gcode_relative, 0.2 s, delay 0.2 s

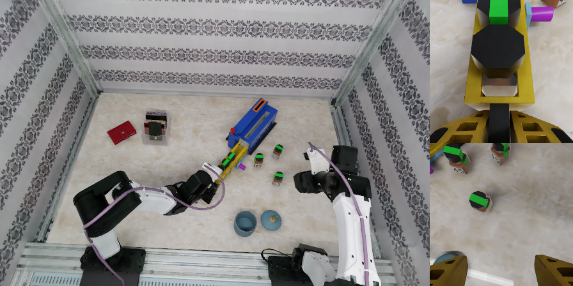R 246 -314 182, 49 13 -86, 26 -96 0, 50. L 284 -8 35, 62 -44 -65, -58 -81 0, 12. Camera -121 -27 954, 53 2 -85, 5 -100 1

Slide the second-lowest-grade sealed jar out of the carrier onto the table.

T1 G91 G1 X0.0 Y0.0 Z0.0 A0.0 B0.0 C0.0 S50.4
T2 G91 G1 X-6.8 Y5.1 Z0.6 A0.0 B0.0 C0.0 S0.0
